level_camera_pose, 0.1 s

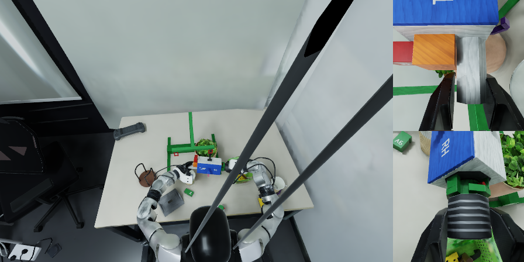R 160 866 441, -68 64 35, 11 -38 92, 40. L -34 888 467, 68 32 66, -6 92 -38, 24. Camera 1023, -1 78 62, 100 1 0
R540716360432564535511462592040 L491722367568532566494592462024

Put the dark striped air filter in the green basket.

R540717360432563538511457590000 L491722367567532567495592462000
